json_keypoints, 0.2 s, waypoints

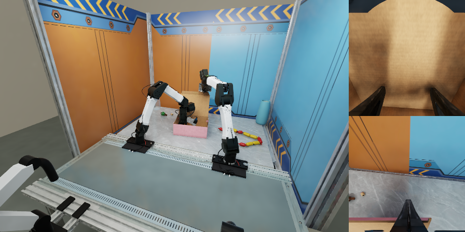R 517 -42 297, 84 12 -53, 14 -99 0, 0. L 290 73 16, 2 -4 -100, -99 -16 -1, 80. Camera -828 -270 634, 86 33 -39, 36 -93 0
{"right": {"points": [415.7, -55.9, 360.4, 515.1, -32.1, 296.8, 517.9, -51.9, 296.8]}, "left": {"points": [288.1, 77.9, 136.2, 241.1, 65.3, 15.7, 339.8, 81.3, 17.0]}}

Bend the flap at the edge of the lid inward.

{"right": {"points": [397.2, -57.6, 346.8, 496.7, -33.8, 283.2, 499.4, -53.6, 283.3]}, "left": {"points": [285.9, 75.1, 106.1, 236.5, 65.9, -13.8, 335.4, 82.3, -13.9]}}
